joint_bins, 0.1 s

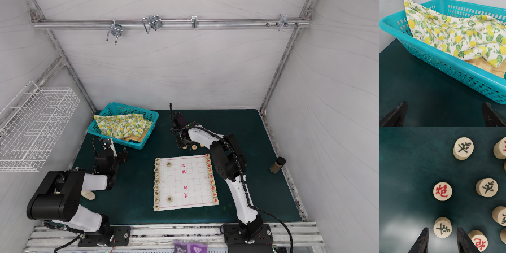R joints 32 129 100 -39 6 16, 450 -33 39, 37 11 -92, 26 -96 -1, 35. L joints -1 89 21 43 -13 -7, 376 330 79, 88 21 -42, 24 -97 1, 93. Camera -127 -52 872, 64 -1 -77, -2 -100 0

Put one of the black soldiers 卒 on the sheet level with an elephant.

129 128 128 128 129 128 94 128 128 128 128 128 128 255
